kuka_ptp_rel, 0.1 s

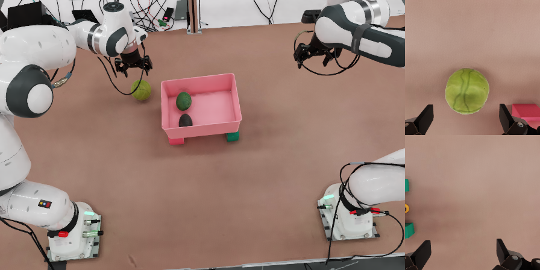R joints 19 -19 -3 -131 0 111 17, 426 -402 328, -1 -1 -100, 0 -100 1, 89. L joints -17 25 -8 -105 5 128 -28, 588 277 144, 0 0 -100, 2 -100 0, 89. Camera -216 18 1115, 45 -1 -89, -7 -100 -2

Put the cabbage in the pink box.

R: PTP_REL {A1 0.10, A2 0.00, A3 -0.10, A4 0.02, A5 -0.05, A6 -0.05, A7 -0.02}
R: GRIP(88.6)
L: GRIP(88.8)
